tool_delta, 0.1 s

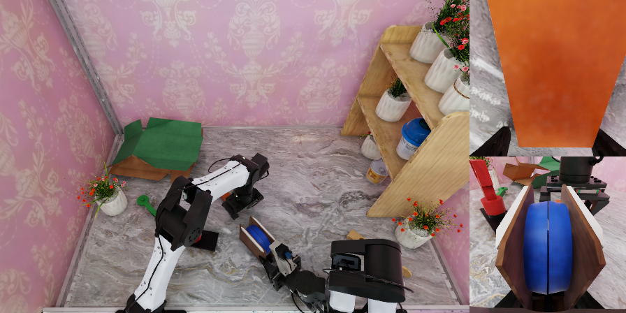R 97 846 295, -60 28 75, 78 0 63, 44. L 25 876 460, -1 100 -1, 79 1 62, 81. Camera 891, 0 78 62, 100 0 0

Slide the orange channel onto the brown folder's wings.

R498500499500498500495 L505500499500500500507
